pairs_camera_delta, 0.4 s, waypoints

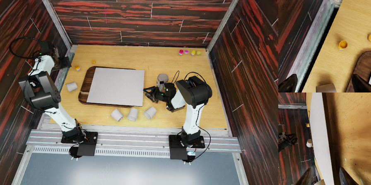R 45 -1 975, -83 -23 50, 28 60 75, 45. L -497 -171 943, -21 -3 98, 93 -30 19, 87. Camera 886, 1 -50 -86

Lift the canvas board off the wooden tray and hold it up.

R: position x=+1 y=+7 z=+7 rotation rx=-2.3 ry=+1.0 rz=+0.9 grip=-1 | L: position x=+0 y=+0 z=+0 grip=+1
